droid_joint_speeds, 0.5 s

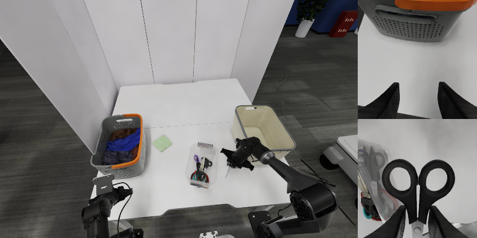R joints 17 87 -61 5 62 52, 282 -209 167, 10 12 -99, -61 -78 -16, 23. L joints 17 37 -33 -7 56 10, 173 346 216, 56 11 -82, 18 -98 0, 41. Camera -94 70 936, 69 -3 -73, -7 -100 -3

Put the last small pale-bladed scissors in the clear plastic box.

[0.27, 0.29, -0.37, -0.05, 0.05, 0.17, 1.00, 0.00, 0.00, 0.00, 0.00, 0.00, 0.00, 0.58]
